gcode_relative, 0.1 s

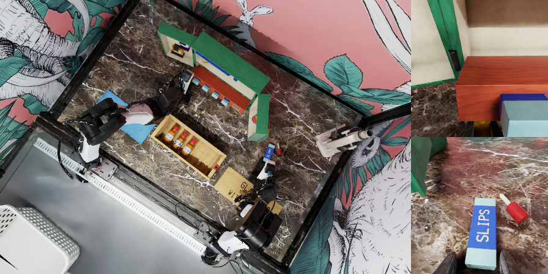R 370 -298 12, 88 25 -39, 27 -96 -3, 39. L 489 137 45, 89 -6 -46, -7 -100 0, 14. Camera 203 -116 1229, 10 7 -99, 53 -85 0

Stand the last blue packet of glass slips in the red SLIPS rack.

T1 G91 G1 X0.1 Y0.0 Z0.3 A0.0 B0.0 C0.0 S40.1
T2 G91 G1 X0.0 Y0.0 Z0.0 A0.0 B0.0 C0.0 S0.0
